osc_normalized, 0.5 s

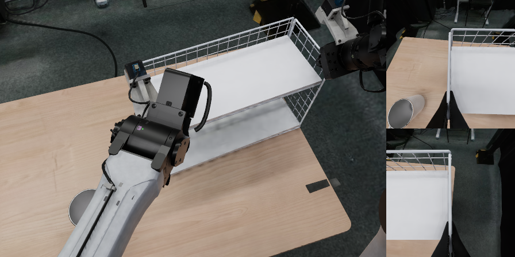R 449 -365 232, 59 8 -80, 10 -99 -2, 4. L 412 26 233, 70 9 -71, 12 -99 -1, 4. Camera 54 43 785, 49 -15 -86, -29 -96 0

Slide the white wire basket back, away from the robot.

[-0.005, 0.002, 0.000, 0.002, 0.006, -0.001, 1.00, -0.002, 0.000, -0.004, 0.000, 0.000, 0.000, 1.00]
